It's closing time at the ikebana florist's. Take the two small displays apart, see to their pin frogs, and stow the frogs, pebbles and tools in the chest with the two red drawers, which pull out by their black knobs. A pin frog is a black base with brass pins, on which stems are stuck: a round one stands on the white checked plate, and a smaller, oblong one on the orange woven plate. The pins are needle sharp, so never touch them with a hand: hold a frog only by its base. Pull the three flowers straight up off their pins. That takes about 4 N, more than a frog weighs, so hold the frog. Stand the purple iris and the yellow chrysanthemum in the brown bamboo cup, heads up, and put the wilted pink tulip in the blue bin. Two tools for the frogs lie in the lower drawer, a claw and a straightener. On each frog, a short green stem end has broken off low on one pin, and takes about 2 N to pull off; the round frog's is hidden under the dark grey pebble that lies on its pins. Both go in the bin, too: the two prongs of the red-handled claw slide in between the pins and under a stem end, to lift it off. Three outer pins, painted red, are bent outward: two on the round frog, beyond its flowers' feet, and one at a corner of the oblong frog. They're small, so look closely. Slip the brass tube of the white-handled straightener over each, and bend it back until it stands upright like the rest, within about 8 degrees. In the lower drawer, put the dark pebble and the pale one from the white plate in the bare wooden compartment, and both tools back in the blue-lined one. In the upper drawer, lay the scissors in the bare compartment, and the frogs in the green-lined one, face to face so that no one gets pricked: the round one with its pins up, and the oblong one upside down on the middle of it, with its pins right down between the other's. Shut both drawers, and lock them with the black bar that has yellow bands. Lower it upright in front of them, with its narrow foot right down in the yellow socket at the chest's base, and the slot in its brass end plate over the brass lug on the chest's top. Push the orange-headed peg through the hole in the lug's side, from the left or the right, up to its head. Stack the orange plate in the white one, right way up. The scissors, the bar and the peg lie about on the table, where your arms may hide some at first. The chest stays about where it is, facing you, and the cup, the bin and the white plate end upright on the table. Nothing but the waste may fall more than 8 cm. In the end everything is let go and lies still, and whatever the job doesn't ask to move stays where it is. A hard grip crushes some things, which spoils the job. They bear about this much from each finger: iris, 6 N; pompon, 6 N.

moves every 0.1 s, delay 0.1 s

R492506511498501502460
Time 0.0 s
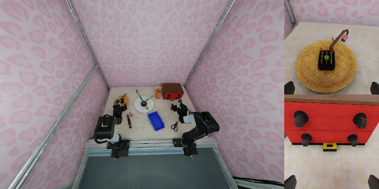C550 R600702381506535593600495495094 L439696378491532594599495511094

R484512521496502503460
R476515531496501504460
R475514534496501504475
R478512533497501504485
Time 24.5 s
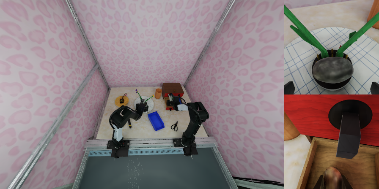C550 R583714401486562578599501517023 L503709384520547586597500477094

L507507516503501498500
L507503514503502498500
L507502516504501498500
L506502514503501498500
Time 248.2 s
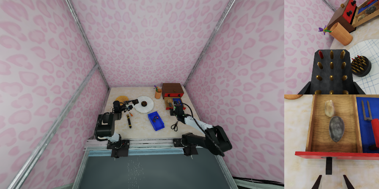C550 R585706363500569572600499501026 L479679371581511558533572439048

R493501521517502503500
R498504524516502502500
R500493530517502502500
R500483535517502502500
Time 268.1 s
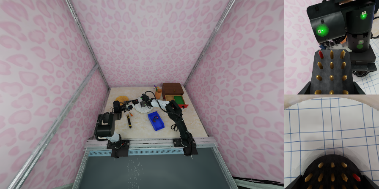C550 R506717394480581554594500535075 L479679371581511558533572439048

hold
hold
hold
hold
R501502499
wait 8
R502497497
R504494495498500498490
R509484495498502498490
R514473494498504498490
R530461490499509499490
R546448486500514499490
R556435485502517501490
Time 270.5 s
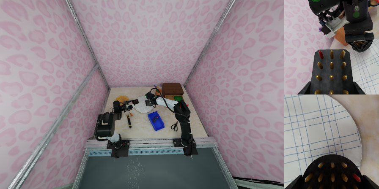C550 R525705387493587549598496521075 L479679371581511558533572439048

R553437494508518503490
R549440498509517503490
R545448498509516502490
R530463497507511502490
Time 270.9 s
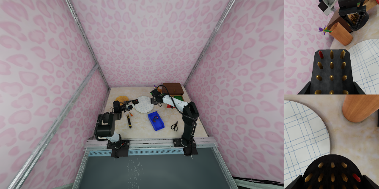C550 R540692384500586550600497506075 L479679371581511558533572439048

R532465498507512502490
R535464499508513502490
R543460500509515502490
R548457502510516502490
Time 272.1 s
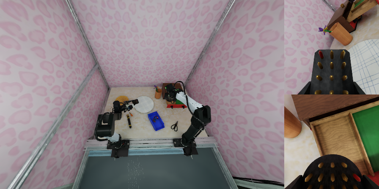C550 R579682386521586547593497464075 L479679371581511558533572439048

R532476510512513500490
R531481513512512499490
R533485517512513499490
R539490521512515499490
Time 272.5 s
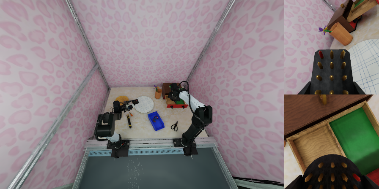C550 R590681388527585545588497452075 L479679371581511558533572439048

R533491519511513499490
R531496520511512498490
R530497522511512498490
R533500524511513498490
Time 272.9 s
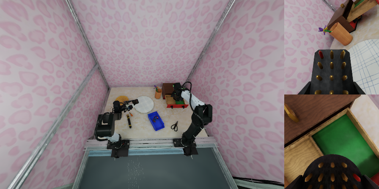C550 R600685391532585542581498442075 L479679371581511558533572439048

R538504525510515497490
R537503527511514497490
R526492525512510497490
R517490523514507497490
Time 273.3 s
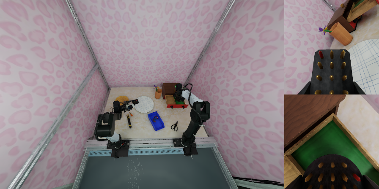C550 R610694394537586535574496433075 L479679371581511558533572439048

R511490522515504496490
R508487520514503496490
R507496514511503496490
R507499510509503496490
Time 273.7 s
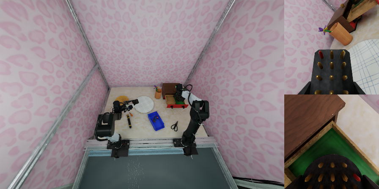C550 R612697397537584538572499431075 L479679371581511558533572439048

R507500509508503496490
R507497509508503496490
R507494509508503496490
R507492508508503496490
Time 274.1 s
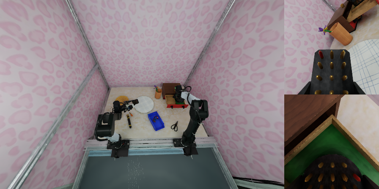C550 R612701397538585538572499431075 L479679371581511558533572439048

R506493506507503497490
R506496504506503497490
R506499503505503497490
R505499502504503497490
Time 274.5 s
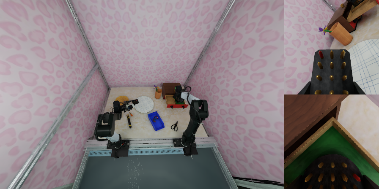C550 R613702398538584539572500431075 L479679371581511558533572439048

R505499501504502497490
R504499500503502498490
R504499500503502498490
R504499499502502498490
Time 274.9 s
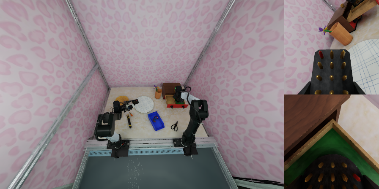C550 R613702399539583540572500430075 L479679371581511558533572439048

R504499499502502498490
R503499498
R502498498
R502498497
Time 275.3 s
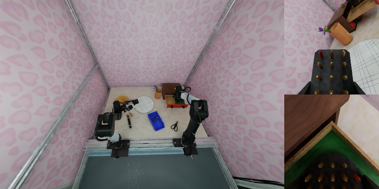C550 R614702399540582541571500430075 L479679371581511558533572439048

R501499497
R501498497 L502503499492500497490
R501499497 L504506498484500494490
R501498497500501500514 L506506497477500491490
R501498497500501500510 L508503498474500490490
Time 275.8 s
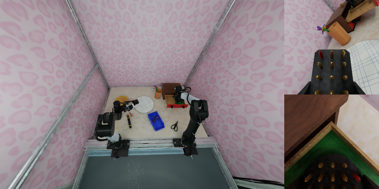C550 R614702399541581541571501429077 L480681371581514557535566434048

R501498498500501500507 L509497499474500489490
R501493502 L509494499474500488490
R501488501501500499500 L509494499474499488490
R501484499500500499500 L509495498473500488490
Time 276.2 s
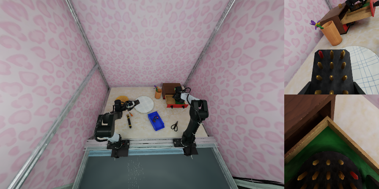C550 R614703397541582540570499429086 L482682371583519553541543420048

R500479497499500499500 L509494498473500488490
R500475496499500499500 L509492498474500488490
R497463502502499499500 L510492497474501488490
R494453509506498500500 L511493496474501488490
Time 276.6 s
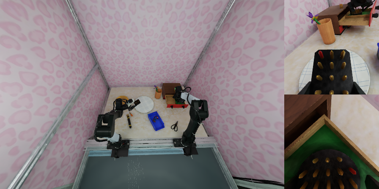C550 R614702396541584536570496429086 L484682371584523550547517413048

R487450512511493500500 L511493495473501489490
R480454511514489499500 L511495495472501489490
R468463504514484499500 L510496495472501489490
R456471501515480499500 L511496494472500490490
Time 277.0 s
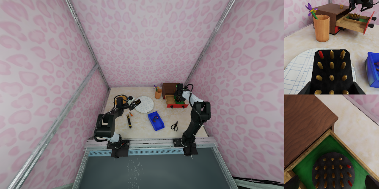C550 R613690397541580544572501431086 L487682371585526545549490413048

R464480503512483500500 L509497494479501492490
R462479503513482500500 L509497495479501493490
R459477504514481501500 L508496496479501493490
R461479502513482501500 L508495497482501494490
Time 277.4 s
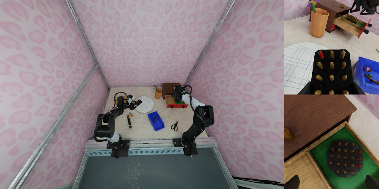C550 R604687394535576555581504442086 L488682370586529541550468419048

R455475502515480501500 L509497496481501493490
R453474502516479501500 L509499495479501493490
R458477501514481501500 L508498495481502493490
R455475502515480502483 L509496496481502493490
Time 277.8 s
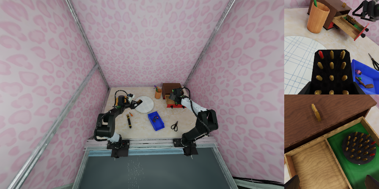C550 R593685390526570566590508457086 L490682370587532538549452427048

R454474502516479502483 L510495495480502492490
R457476501515480502491 L510496495482502493490
R457476501515479502500 L509496494481502493490
R461475502516480502500 L509496495481502493490
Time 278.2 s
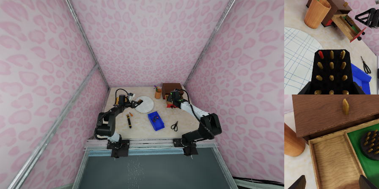C550 R583682387515564575595510472069 L492682370588533535548438438048

R463477501515480502500 L509496495481502493490
R470478504513484502500 L508496495486502494490
R472477505513486503500 L507496494487503494490
R473478504512487503500 L506495494489503495490
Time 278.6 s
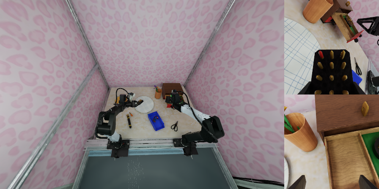C550 R577681386505559581598512485069 L493682370588535531546428449048

R473479502511487502500 L506495495490503495490
R475479502511487502500 L506495495491503495490
R476479503511488503500 L507495495491503495490
R477480502511488503500 L507495495491503496490
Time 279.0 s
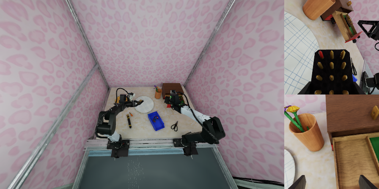C550 R573680385499555583599512493069 L494682370589535530545423456048

R476480502511488503500 L507495495492503496490
R478479502510489503500 L506494496493503496490
R481479503509491503500 L504495496495504496490
R483480504508492503500 L504495496497504497490
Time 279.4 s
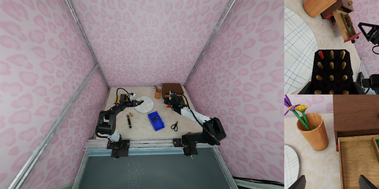C550 R571680384495553585599512498069 L494683370589536528545419461048

R485481504508493503500 L504495496498504497490
R485482503507493503500 L504494496498504497490
R486482503507494503500 L503495497499503497490
R488485503506495503500 L502497497499503498490
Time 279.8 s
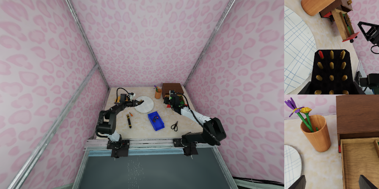C550 R569678384492551586599513501069 L495682369590535526543418462048

R492489503505497502500 L501499497
R496494502503498501500
R498498501
hold
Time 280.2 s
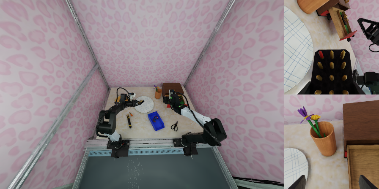C550 R566675385488546588599515506069 L495681368591534524540417463048

hold
R501502499
R501502499
hold
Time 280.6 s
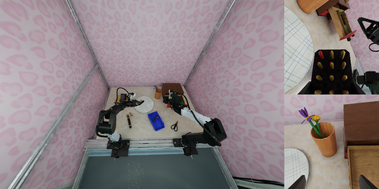C550 R566675385488546588599515506069 L495681368591534524540417462048

R489498495503494499500 L503500501493498499490
R477496490508487499500 L505500500484497499490
R466494486511480499500 L507501500477496498490
R461491487514477499500 L508502498473495498490
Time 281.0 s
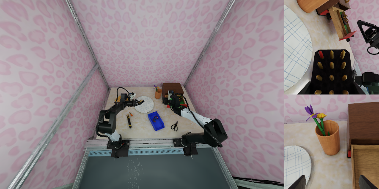C550 R563676383482544588598513513069 L496680369591534522540415467048

R461487489516476499500 L508504496470495497490
R463486489517476500500 L508505495468495497490
R465486489518476500500 L508504496468494497490
R466485489518476500500 L508503495468495497490
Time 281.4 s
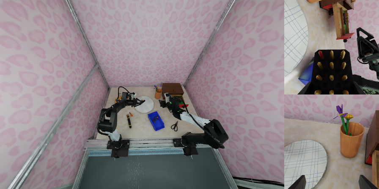C550 R553676378462535586593509537069 L499681369591536517538408490048

R465486489519475500500 L508502494468495497490
R465489488518475500500 L508502494467495497490
R466495487517474499500 L508503493467495497490
R466497486517474498500 L508504492466495497490
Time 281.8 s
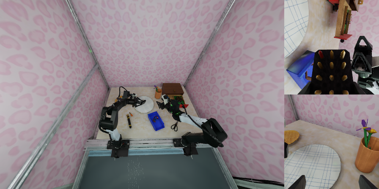C550 R544674374443521579582501558069 L501680370592538512536408516048

R469498486517474499500 L508504492466495499490
R473501486517474499500 L508503492466494500490
R477504486516475499500 L509502492466494500490
R481505487516475498500 L508503491465494501490
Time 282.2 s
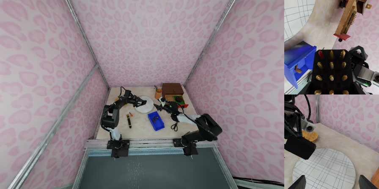C550 R535676370425512565564491576069 L504681369592539506533415542048

R484506488516476498500 L508504491465494501490
R485509488515476498500 L508504491465494501490
R485511489514476498500 L508503490464494501490
R486511492513477498500 L508503490464494501490
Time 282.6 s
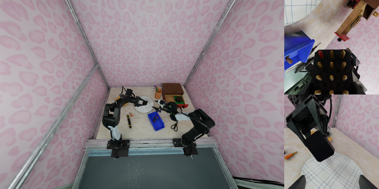C550 R530680366412507547545479587069 L506681369592540501531430564048

R488507500512481499500 L508502490464494501490
R490505506510486499500 L507502489464494501490
R486506508506492500500 L507503491468496501490
R482507508502496500500 L507503492473497500490
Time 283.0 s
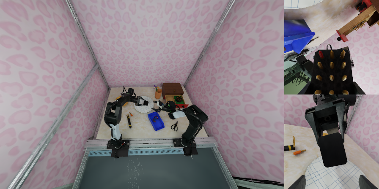C550 R526682366405503532529469590069 L509680369591540495527449582048

R480509507 L506503492477497500490
R485508506 L504502490482498500490
R488507508 L502501491486499500490
R491507510498501499500 L501501492489499500490
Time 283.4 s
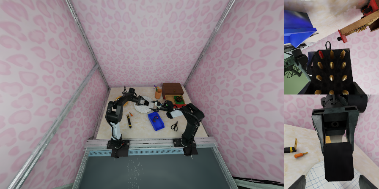C550 R521683365404502527525467591069 L510681369592539491525460588048

R489507510 L501502492490499500490
R489508509497501499500 L500503492490499500490
R489510509496501499500 L500503492492500500490
R490511509496501498500 L500503493494500500490
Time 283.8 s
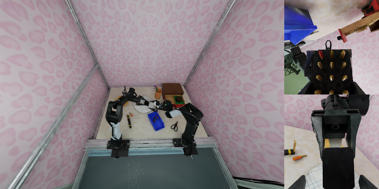C550 R518682366404501527525465591069 L511680369592539490524465590048

R490510509496501498500 L500503495496500500490
R493510508496501498500 L500503497
R495512508495502498500 L499504498
R498515508494502498500 L499503499
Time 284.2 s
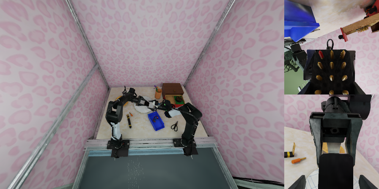C550 R515681366403500526524464590069 L511680368592538489524468592048

R498515508494502498500 L499502499
R498514507494502498500
R498512507495502498500
R499510506495501498500
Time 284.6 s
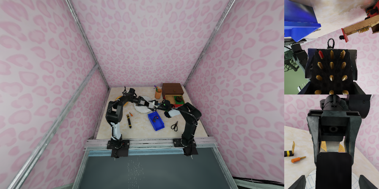C550 R515682367404501526525465591069 L511681367592538489524469592048

R499507504496501499500
R500504502
R500503501
hold
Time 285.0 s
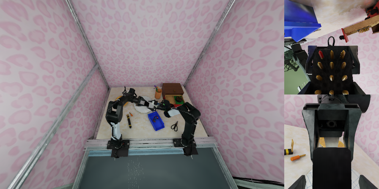C550 R515684368404503527525468591069 L511681367592538488524469592048

hold
hold
hold
hold
R500499499501500500467
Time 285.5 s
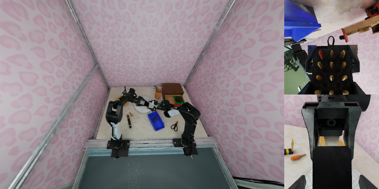C550 R515685368404503528525469592069 L511681367592538488524469592048

R500499500501500500467
R500499500501500500483
R500499500501500500489
R500499500501500500489
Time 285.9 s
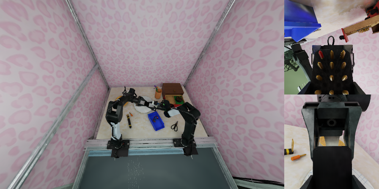C550 R515685368404503527525469592048 L511681367592538488524469592048

R500499500501500500489
L500500500500500500520
L500500500500500500520
L500501501500500500515
R500496499 L500502501
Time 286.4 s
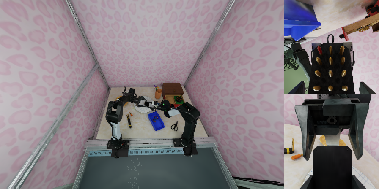C550 R515686368404504528525470592048 L511681367592537488524469592066

R511502498498500497490 L488499497499501502500
R522509496495502494490 L477496494498502502500
R534502499494505491490 L472495499500501503500
R542487502495509491490 L471496507502500503500
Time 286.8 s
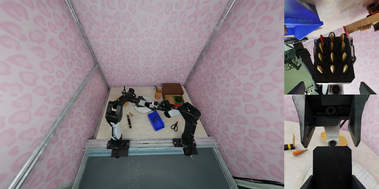C550 R517689368405510529525472593048 L508679366592537487526468591067

R540476504498509492490 L477500509502499503500
R539475502497509491490 L476506509505497505500
R540485501493510489490 L473511509508495508500
R543489502491511488490 L469514511510493510500
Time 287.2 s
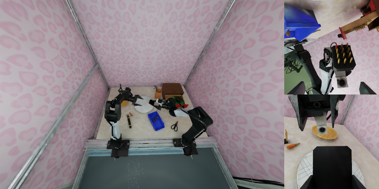C550 R530680371409517539533471590048 L500678369592538491524464590067

R530493501492507491490 L476512508509494510500
R531490502493507491490 L474509508512493511500
R534488502493507491490 L471510508514492512500
R541484503493509490490 L465513509515491513500
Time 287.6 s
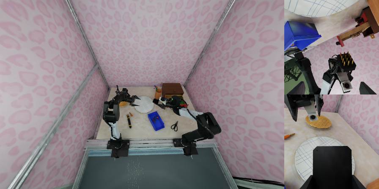C550 R540678372416529545539474589048 L493682371590544499520459589067

R544480504493510490490 L461515511515490514460
R544483502492509490490 L461516512516490514460
R543489500490508490490 L463516511516490514471
R544493498489508489490 L462515511517490514491
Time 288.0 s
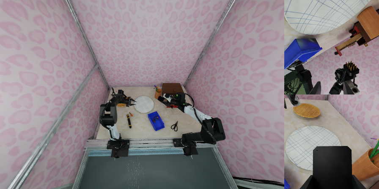C550 R554673376425540553547475585048 L483686372585550513516451586026

R544494497488508489490 L460515513518489515495
R542493495489507490490 L461513514517490514500
R543496495488507491490 L461513515517490515500
R543500495487506492490 L461512516517490515500
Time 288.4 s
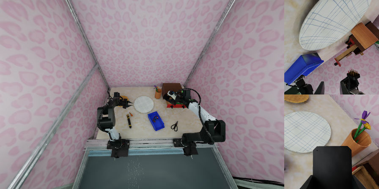C550 R568670378437553557553476581048 L473691373579555527512443581019

R543504497485506493490 L460512514517489515500
R544507497484506493490 L459511515518489515500
R543508496484505493490 L458510516519489515500
R542507495484505494490 L458508517519489516500
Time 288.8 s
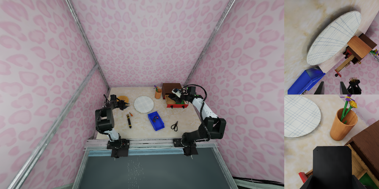C550 R583670381448565555559480578048 L463696374571558540510435575019

R541509496484504495490 L457508517518489516500
R540511496484504496490 L457507516518489516500
R539513496485504497490 L457507516518488516500
R538515496485504499490 L457506515518488516500
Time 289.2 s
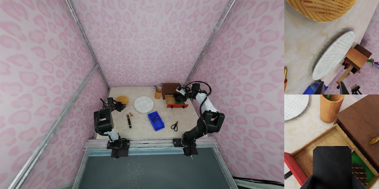C550 R598672385457575550563485576048 L452701375561558553510427568019

R537515497486504500490 L457505516519488516500
R537516499487504501490 L455503517519488517500
R523511496490502501490 L465499516516491514500
R522510497490502502490 L465500516515491514500
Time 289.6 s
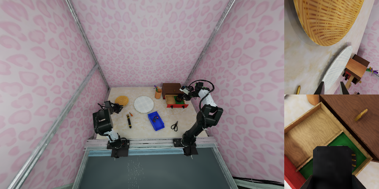C550 R611678388464582544568491573048 L443705375551556565510421560019

R523509498490502502490 L465503514514491514500
R527510501491503502490 L462508511513489513500
R526512498491504502490 L465508510511490512500
R512508492492502503490 L468508510509491511500
